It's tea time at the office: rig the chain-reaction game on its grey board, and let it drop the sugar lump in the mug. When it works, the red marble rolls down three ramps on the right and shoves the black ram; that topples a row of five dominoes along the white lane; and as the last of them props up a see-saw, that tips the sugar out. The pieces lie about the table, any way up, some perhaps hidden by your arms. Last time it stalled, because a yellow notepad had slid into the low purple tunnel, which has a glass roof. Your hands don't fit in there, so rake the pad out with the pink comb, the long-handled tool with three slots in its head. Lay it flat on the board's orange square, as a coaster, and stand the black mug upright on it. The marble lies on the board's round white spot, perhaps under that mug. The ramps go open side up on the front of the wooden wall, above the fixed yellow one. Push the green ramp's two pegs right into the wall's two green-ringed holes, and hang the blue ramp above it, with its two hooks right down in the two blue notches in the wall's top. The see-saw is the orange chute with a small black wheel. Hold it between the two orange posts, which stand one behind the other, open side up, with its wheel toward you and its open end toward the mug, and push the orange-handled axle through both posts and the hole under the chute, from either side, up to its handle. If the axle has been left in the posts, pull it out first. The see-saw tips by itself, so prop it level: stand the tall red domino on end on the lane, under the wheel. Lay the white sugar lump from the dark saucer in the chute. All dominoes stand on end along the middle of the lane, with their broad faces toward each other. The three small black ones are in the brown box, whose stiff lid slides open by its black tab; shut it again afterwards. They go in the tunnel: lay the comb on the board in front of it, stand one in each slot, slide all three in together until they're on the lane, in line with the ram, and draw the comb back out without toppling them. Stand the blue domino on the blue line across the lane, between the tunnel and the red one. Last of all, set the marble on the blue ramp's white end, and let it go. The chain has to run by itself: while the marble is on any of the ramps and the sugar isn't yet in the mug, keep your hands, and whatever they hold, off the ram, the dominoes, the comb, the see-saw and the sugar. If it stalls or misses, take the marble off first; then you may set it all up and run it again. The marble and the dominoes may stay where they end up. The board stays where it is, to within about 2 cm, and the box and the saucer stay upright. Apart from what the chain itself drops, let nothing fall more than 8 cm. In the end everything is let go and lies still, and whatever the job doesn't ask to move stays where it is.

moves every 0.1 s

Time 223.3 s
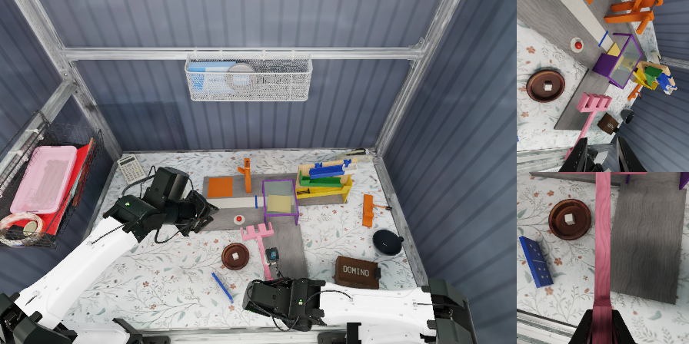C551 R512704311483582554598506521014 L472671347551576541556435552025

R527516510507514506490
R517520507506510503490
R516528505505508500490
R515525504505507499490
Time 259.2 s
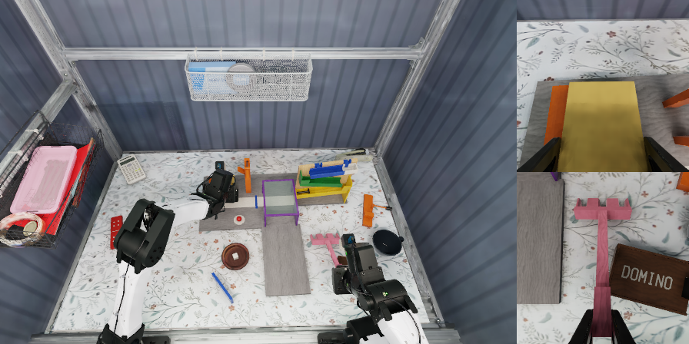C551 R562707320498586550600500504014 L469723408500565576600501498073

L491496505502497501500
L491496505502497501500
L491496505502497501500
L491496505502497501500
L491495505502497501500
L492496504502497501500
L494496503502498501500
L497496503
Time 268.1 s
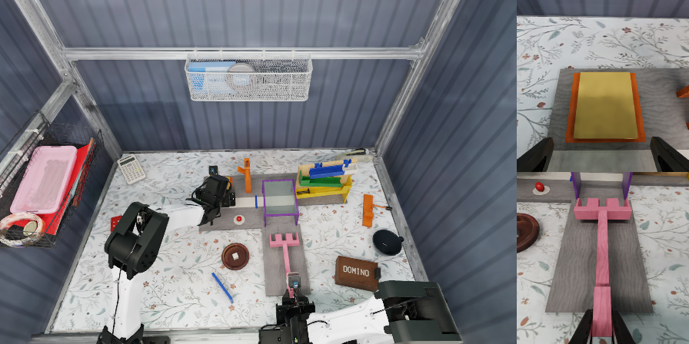C551 R525719311498558581600497504014 L464722402495564577600502504088

R497493503504500502490
R498497500501500501490
R497497500501500502490
R496494502502500502490
R496494502502500502490
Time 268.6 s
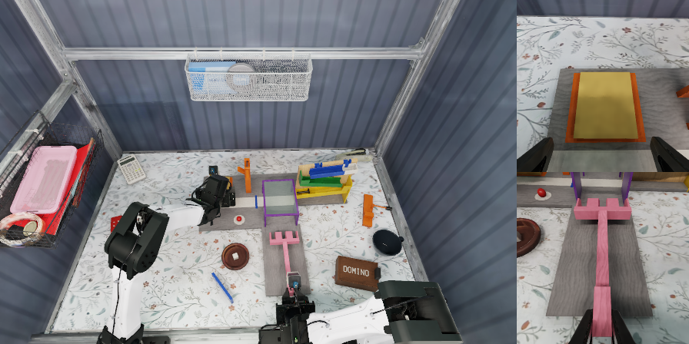C551 R525718312498556583600497504014 L464722402495564577600502504088

R496495501502500502490
R496495501502500502490
R496495501502500502490
R496496501
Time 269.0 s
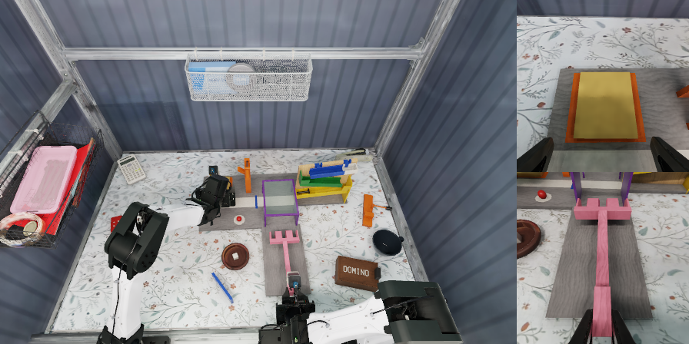C551 R525718312498555583600497504014 L464722402495564577600502504088

R496496500
R496496500
R497496500
R497496500
R497496500
R497496500
R497496501
R497496501
R497497500
R497497500
R497497500
R497497500
R494503505502499503490
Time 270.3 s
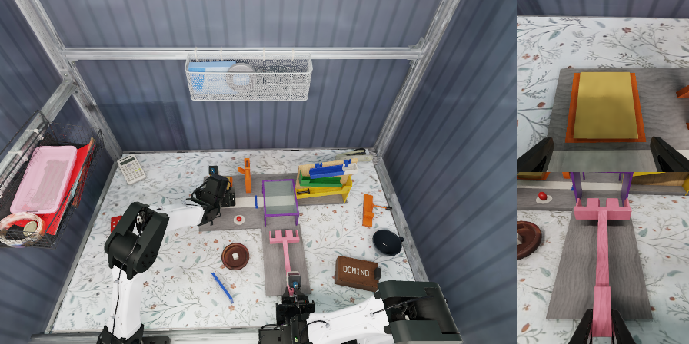C551 R525718313498555584600498504014 L464722402495564577600502504088

R492509509502499504490
R493509509502499504490
R495512508502499503490
R493511506502499503490
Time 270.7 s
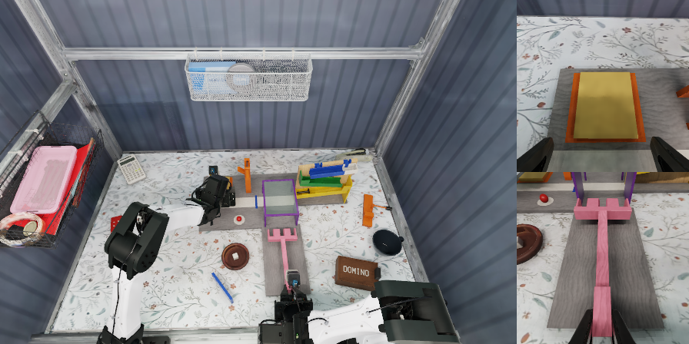C551 R524720315496554584600501504014 L464722402495564577600502504088

R494512506501499503490
R497511504501499502490
R499509503501499501490
R501509502501499499490
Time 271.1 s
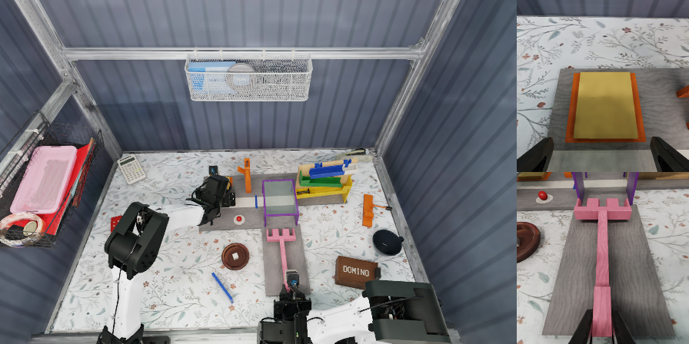C551 R523723316495553585600502505014 L464722402495564577600502504088

R503509502500500498490
R504508502
R503506501
R502505501
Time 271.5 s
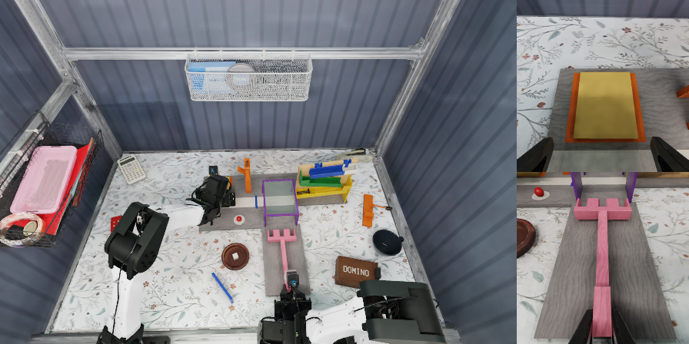C551 R524725317496553585600501504014 L464722402495564577600502504088

R501504500
R501503500
R502503500
R502503500
R502503500
R502503500
R502503500
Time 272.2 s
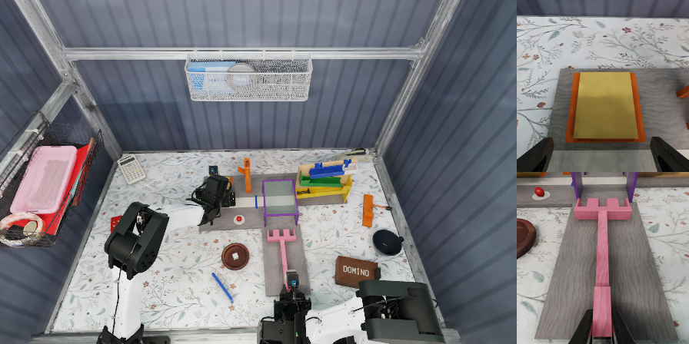C551 R524725317496553585600501504014 L464722402495564577600502504088

R502503500
R502503500
R501502500
hold
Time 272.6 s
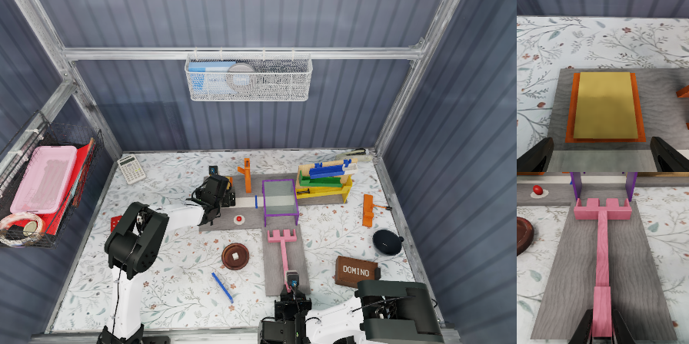C551 R524726317496553585600500505014 L464722402495564577600502504088

hold
hold
R500500500500500499536
R500500500500500499536
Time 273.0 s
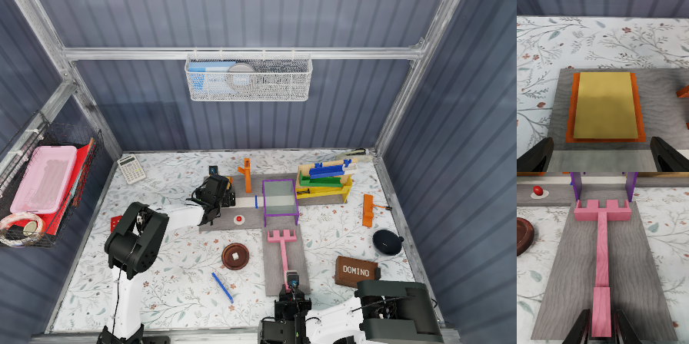C551 R524726317496552585600500505034 L464722402495564577600502504088

R500500500500500499528
hold
hold
R499502498
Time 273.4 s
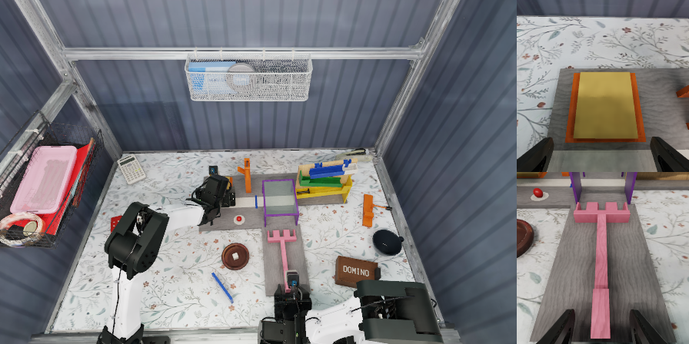C551 R524725317496552586600500504049 L464722402495564577600502504088

R500496485496501500500
R501490471494502500500
R505479469492504497500
R515473474490507492500
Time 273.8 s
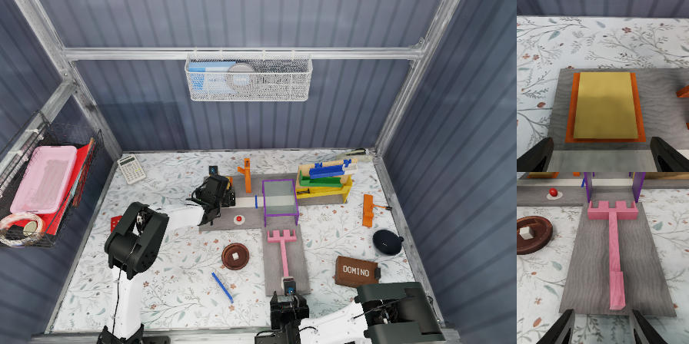C551 R521722311493553585600501507049 L464722402495564577600502504088

R532472492486513491500
R540471504483516492500
R545475514482516495500
R545481517481514495500
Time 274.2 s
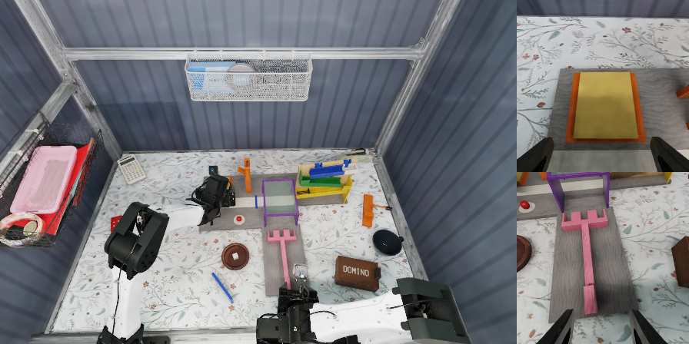C551 R530711314508563577599501488049 L464722402495564577600502504088

R536488512483508495500
R530491513484505496494
R525491516485503498494
R520491516487502500500
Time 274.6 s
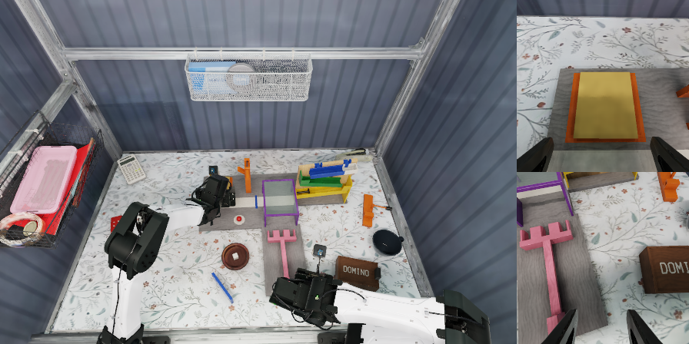C551 R543707322521571568596497473043 L464722402495564577600502504088

R518490517488500502500
R517490518489498502500
R520488521490499503500
R508490514493496503500
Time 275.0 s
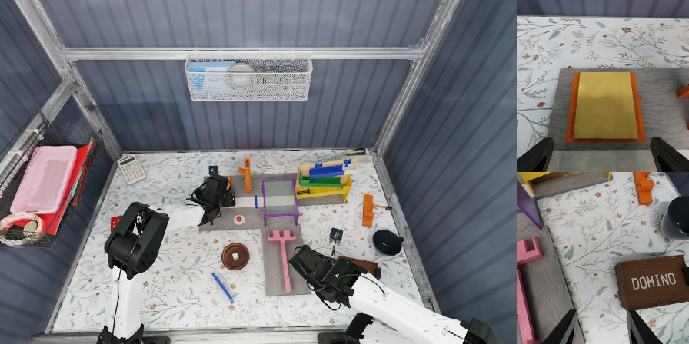C551 R553704327527576560594493466043 L464722402495564577600502504088

R506492516493495503495
R509494518492496503495
R520493525491500503500
R510493520493497504500
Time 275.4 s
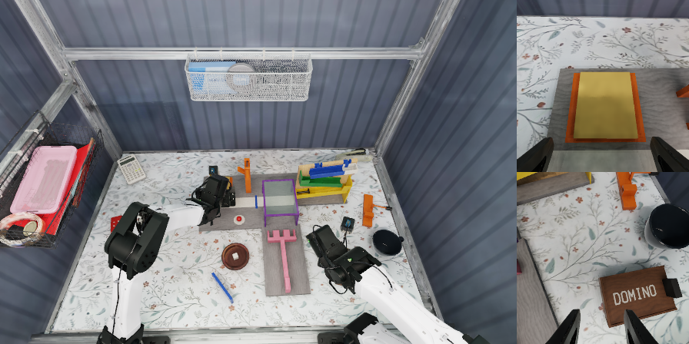C551 R564702333533579551591488460039 L464722402495564577600502504088

R509493520494496504500
R512492521495497504500
R522489525496501504500
R515488523498499505500
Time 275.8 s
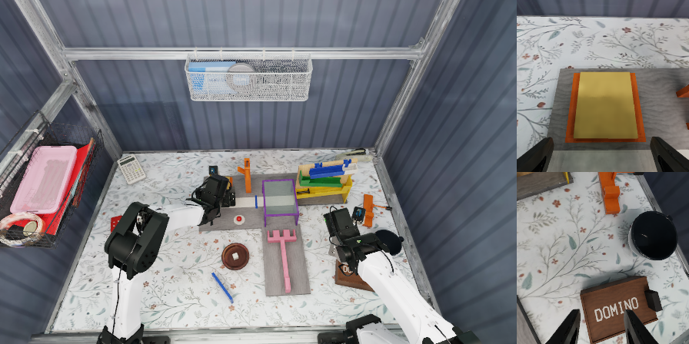C551 R574702338537583542588482456039 L464722402495564577600502504088

R515491522497500504495
R519493522495503504495
R526494524493507503500
R529496525493511503500
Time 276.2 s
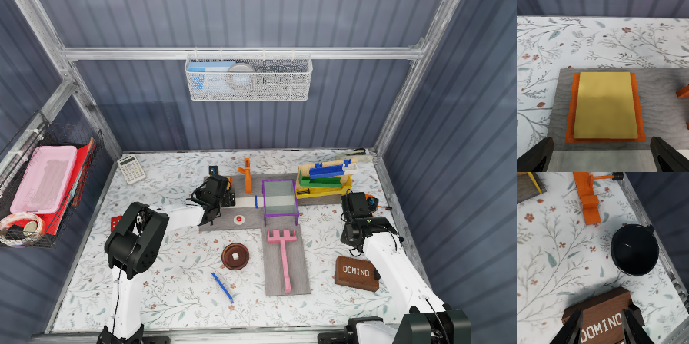C551 R584701344542585531583477450034 L464722402495564577600502504088

R529498524493512503500
R522499520494511504500
R517504522495509504500
R511507523496507504500
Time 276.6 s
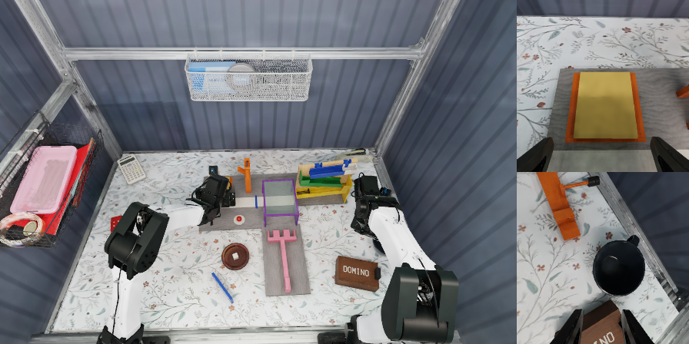C551 R593702350545588518577473442034 L464722402495564577600502504088

R509509524497507503500
R506506519499506503500
R502507511500504504500
R500507506501503504500
